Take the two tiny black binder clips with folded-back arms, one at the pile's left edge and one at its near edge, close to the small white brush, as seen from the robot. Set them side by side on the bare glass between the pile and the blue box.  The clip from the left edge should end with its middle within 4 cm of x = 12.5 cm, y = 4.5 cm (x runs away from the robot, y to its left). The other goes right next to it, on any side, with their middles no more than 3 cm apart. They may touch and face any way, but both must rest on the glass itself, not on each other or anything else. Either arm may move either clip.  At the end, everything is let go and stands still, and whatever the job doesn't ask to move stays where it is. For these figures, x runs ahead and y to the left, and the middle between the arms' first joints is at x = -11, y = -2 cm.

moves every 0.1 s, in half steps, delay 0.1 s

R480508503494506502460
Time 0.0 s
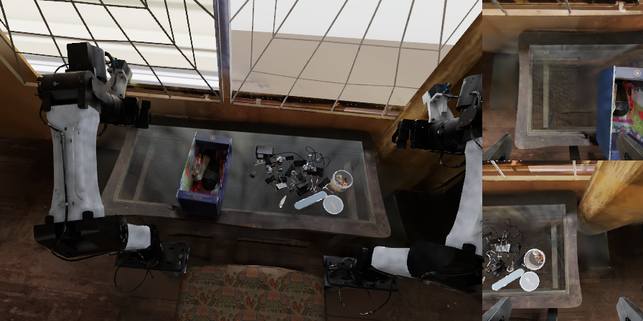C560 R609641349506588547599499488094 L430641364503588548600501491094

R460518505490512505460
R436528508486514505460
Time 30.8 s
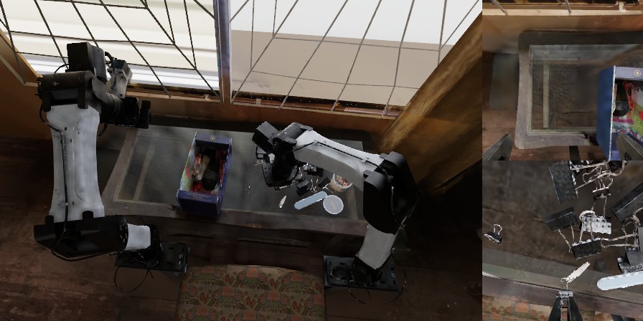C560 R528698342500600499599500510007 L430641364503588548600501491094

R423524513500556498500
R435538510500554498500
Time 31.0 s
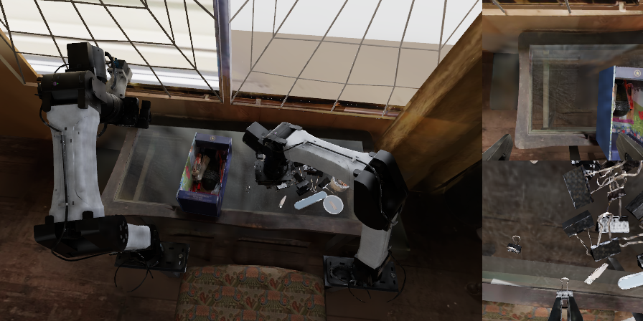C560 R521699343500600499600500498007 L430641364503588548600501491094

R449546511500550498500
R463546511500542498500
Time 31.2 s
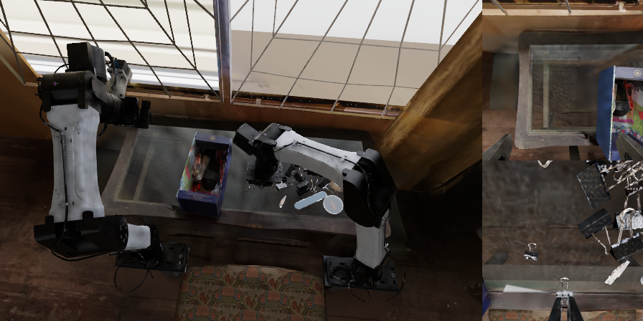C560 R517701343500600499599500486007 L430641364503588548600501491094

R471546516502530498500
R477542518502518500500
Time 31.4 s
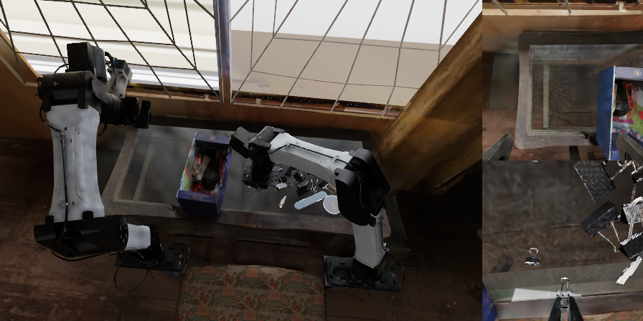C560 R516704343501600498597499477007 L430641364503588548600501491094

R483540517502510500500
R485538517
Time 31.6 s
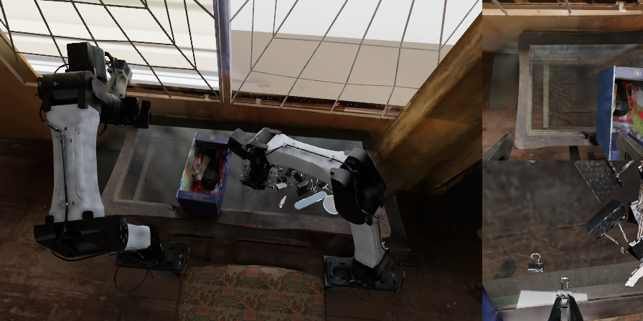C560 R515705343501600499597499474007 L430641364503588548600501491094

R489540515
R491542511
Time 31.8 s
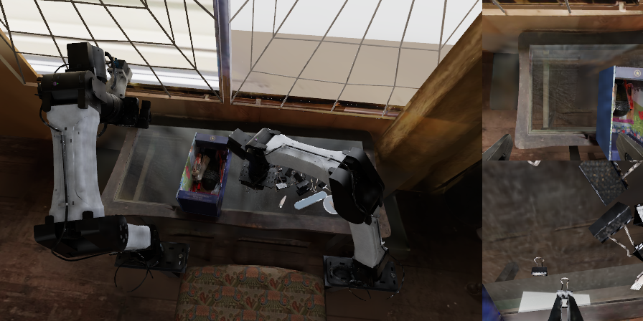C560 R514706344500600499596500474007 L430641364503588548600501491094

R493544511
R497544508
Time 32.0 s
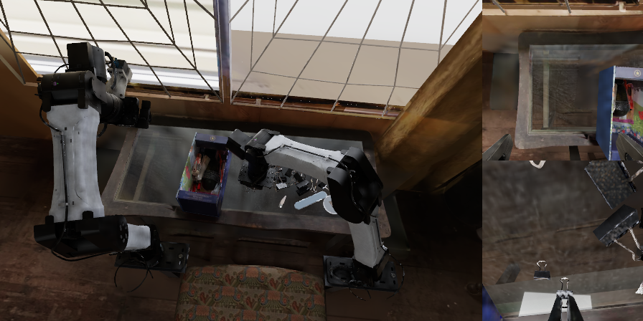C560 R513707344499600500596500473007 L430641364503588548600501491094

R496540506
R498534506
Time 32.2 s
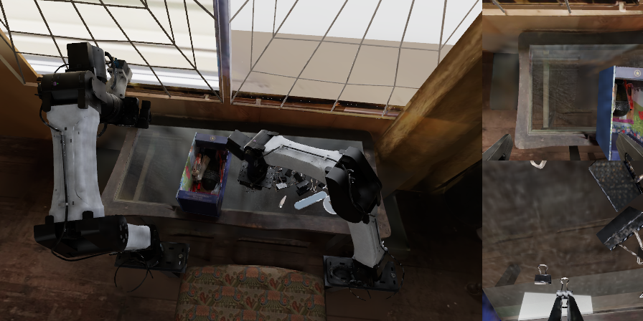C560 R513709344500600500596500473007 L430641364503588548600501491094

R498530506
R500528504
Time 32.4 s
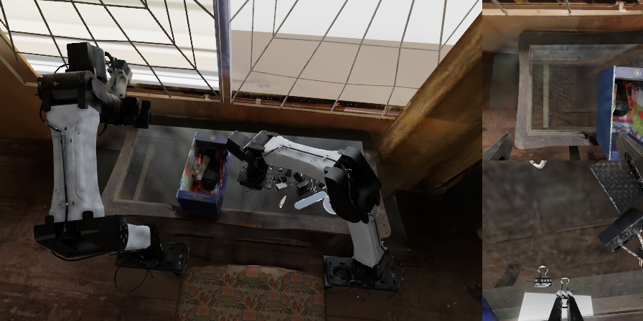C560 R513709345499600500596501473007 L430641364503588548600501491094

R500528504
R500528504
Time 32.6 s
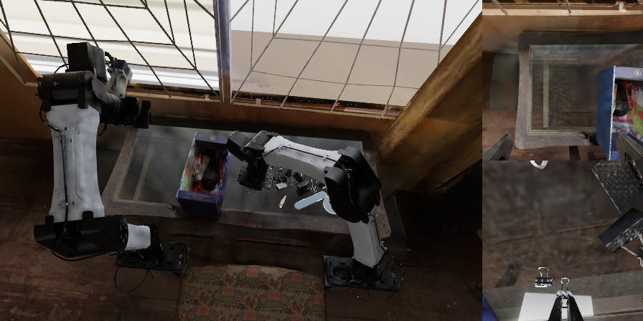C560 R513709345499600500596501473007 L430641364503588548600501491094

R500528504
R500528504
R500528504
R500528504
R500528504
R500524504
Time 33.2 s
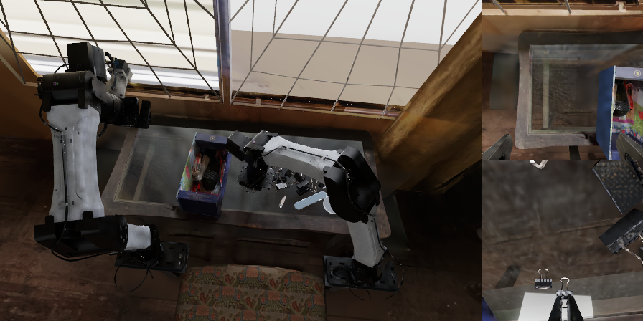C560 R513711345500600499596500473007 L430641364503588548600501491094

R500514504
R500506504
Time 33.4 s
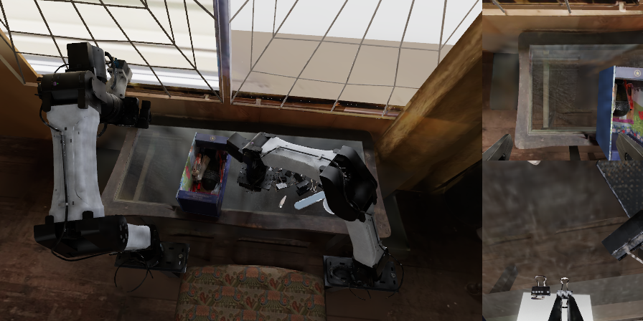C560 R513712344501600499596499473007 L430641364503588548600501491094

R500504504
R500504502
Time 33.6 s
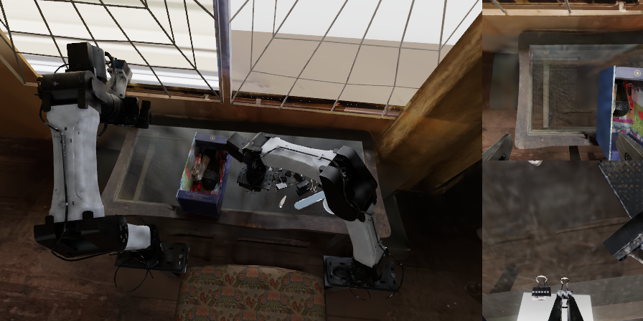C560 R513712345500600499596499473007 L430641364503588548600501491094

R502504502
R502504502
R502504502
R502504502
R502504502
R502504502
R502504502
R502504502
R502504502
R502502502
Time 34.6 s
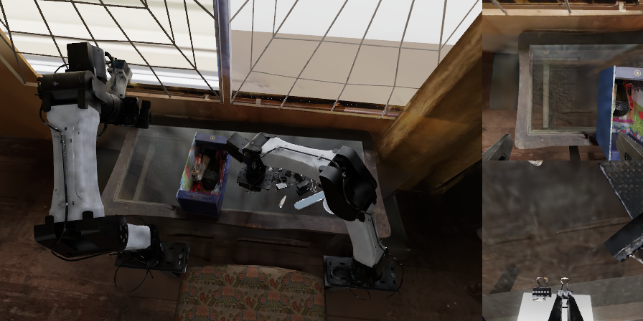C560 R513712345501600499596499473007 L430641364503588548600501491094

hold
hold
R502502502502500500508
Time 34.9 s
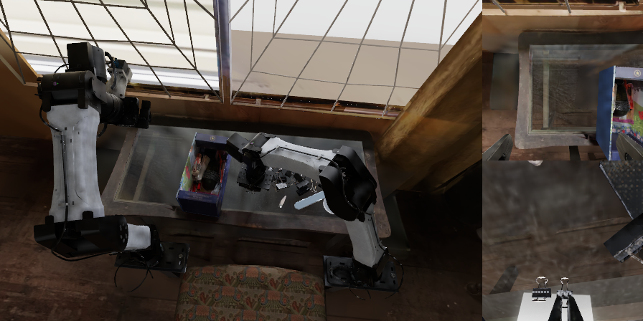C560 R513712345501600499596499473007 L430641364503588548600501491094

R502502502502500500508
R502502502502500500505
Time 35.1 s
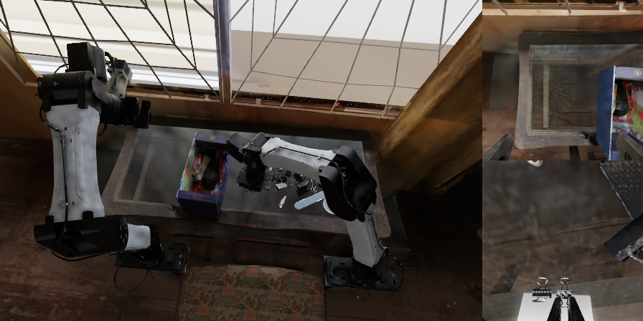C560 R513713345501600499596499473013 L430641364503588548600501491094

hold
hold
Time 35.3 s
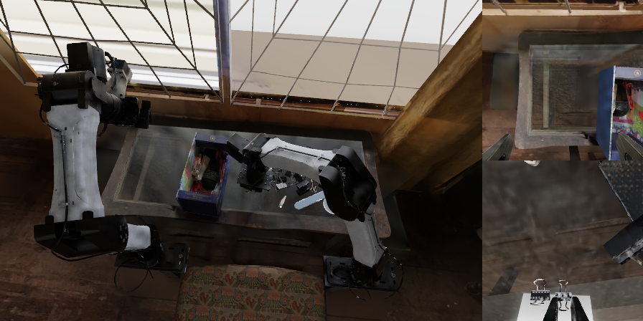C560 R513713345501600499596499473013 L430641364503588548600501491094

hold
R500464500
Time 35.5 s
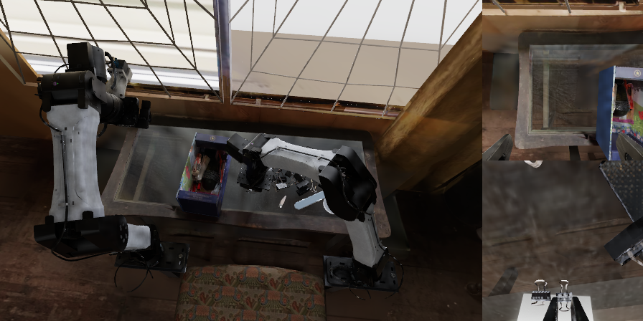C560 R513713345501600499596499473013 L430641364503588548600501491094

R500432500
R504394500
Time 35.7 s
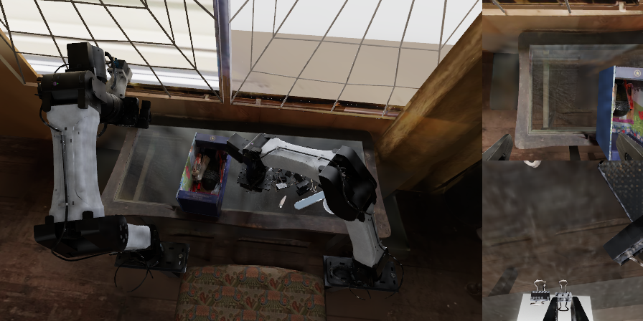C560 R513711345502600499596498473013 L430641364503588548600501491094

R508366501
R534364494500500500516
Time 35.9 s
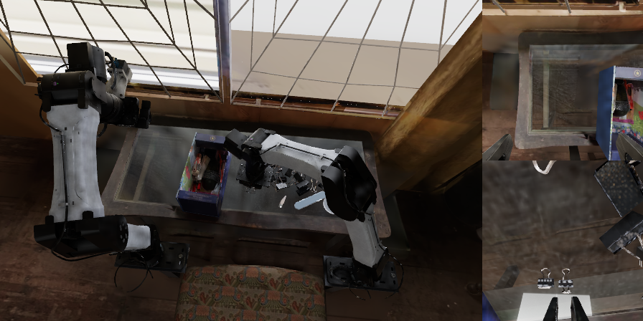C560 R512705346501600499596499473013 L430641364503588548600501491094

R557368488500500500516
R553406484500498500509
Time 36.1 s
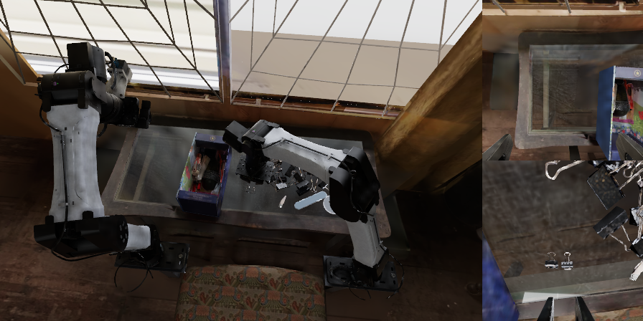C560 R514696345501600500596499473029 L430641364503588548600501491094

R542438491
R522464497
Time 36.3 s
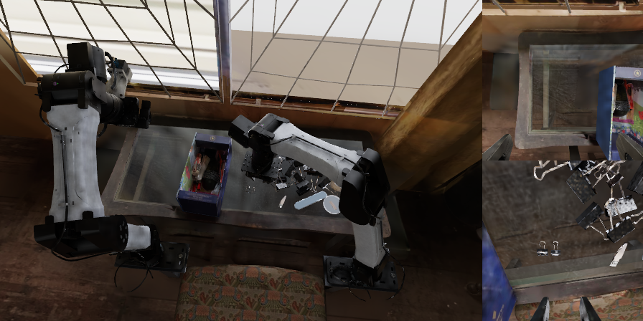C560 R517691345501600500596499473029 L430641364503588548600501491094

R514476497
R510478499
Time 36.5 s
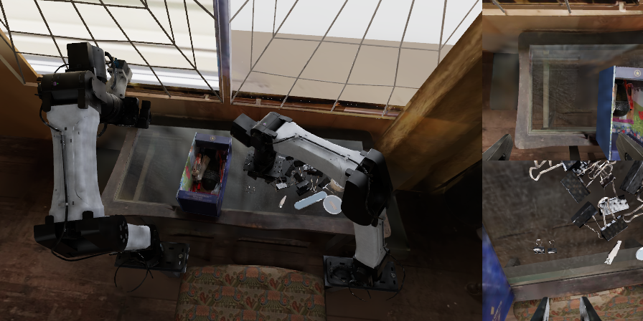C560 R518691344501600499596498473029 L430641364503588548600501491094

R510478499
R508478501
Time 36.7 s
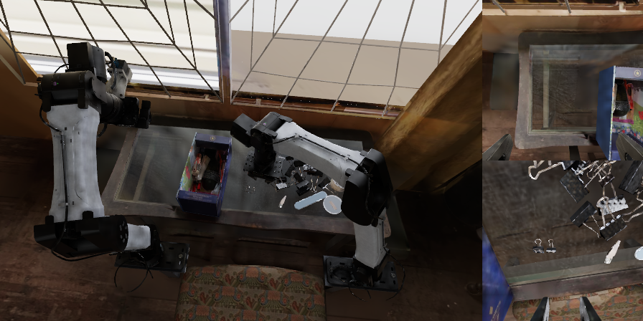C560 R518691344502600499596498474029 L430641364503588548600501491094

R508478501
R508478501
R508478501
R508478501
R508478501
R504478502
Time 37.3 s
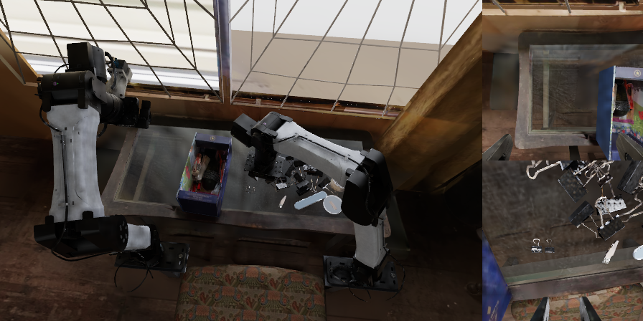C560 R519690344502600499597498474029 L430641364503588548600501491094

R500482502
R498488500
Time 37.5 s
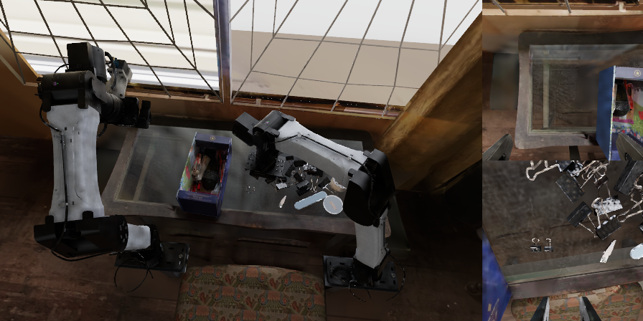C560 R519689344502600499597498474029 L430641364503588548600501491094

R498490502
R498490502
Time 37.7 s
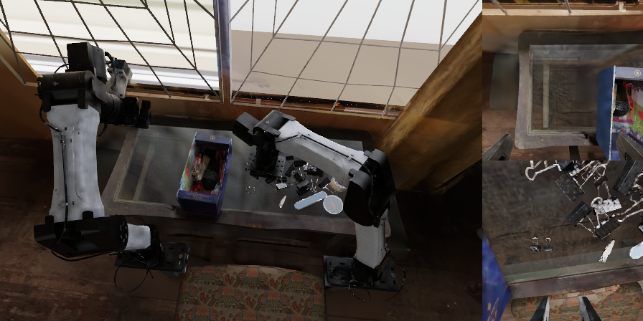C560 R519689344502600499597498474029 L430641364503588548600501491094

R498490502
R498490502
R498490502
R498490502
R498490502
R498492502
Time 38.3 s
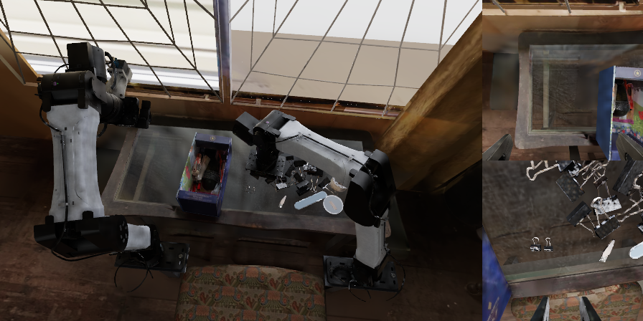C560 R519689344501600499597499474029 L430641364503588548600501491094

R498496502
hold
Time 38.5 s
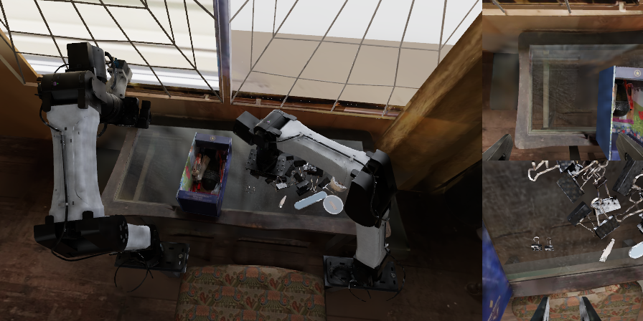C560 R519688344501600500597499474029 L430641364503588548600501491094

hold
hold
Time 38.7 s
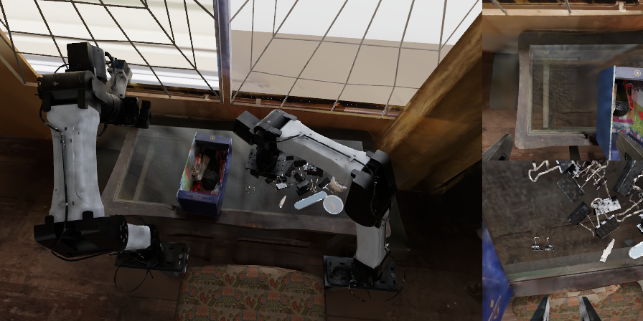C560 R519688344501600500597499474029 L430641364503588548600501491094

hold
hold
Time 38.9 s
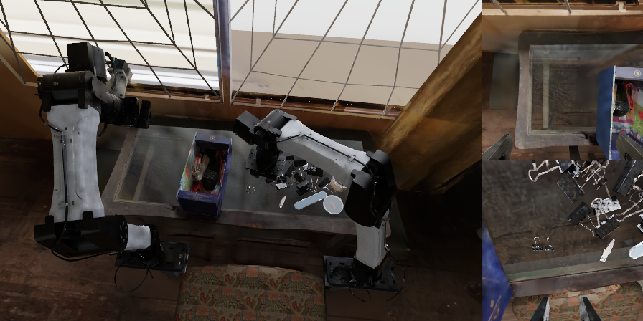C560 R519688344501600500597499474029 L430641364503588548600501491094

hold
hold
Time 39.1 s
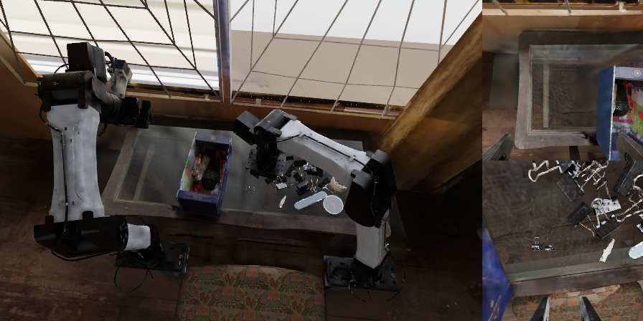C560 R519688344501600500597499474029 L430641364503588548600501491094

hold
hold
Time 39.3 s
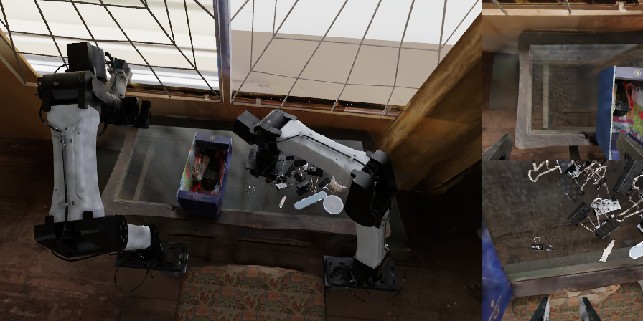C560 R519688344501600500597499474029 L430641364503588548600501491094

hold
hold
